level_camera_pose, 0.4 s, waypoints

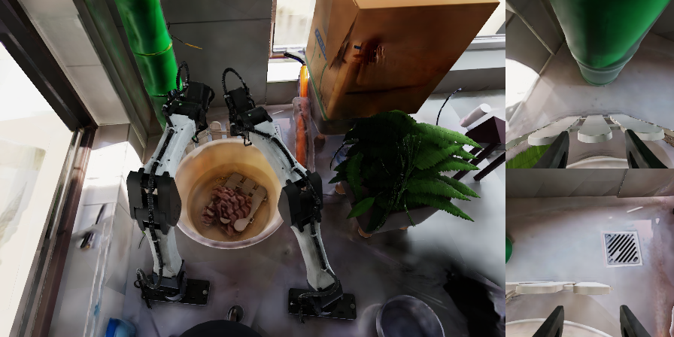R -12 758 665, 1 76 65, 100 -4 4, 50. L -216 742 636, -36 78 50, 82 1 57, 49. Camera 961, 1 84 54, 100 -1 0
R497690416501576565600496504050 L446685409464578550582501557049

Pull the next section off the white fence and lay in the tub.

R496687422497570572600500504050 L446685409464579550582501557050
